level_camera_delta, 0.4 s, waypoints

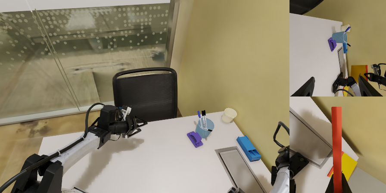R 506 584 131, 57 81 -14, 69 -56 -46, 7. L -14 627 411, 88 37 30, 41 -91 -6, 69. Camera 817, 0 71 70, 100 0 0

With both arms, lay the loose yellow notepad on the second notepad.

R515527436478530499493 L500500500500500500501
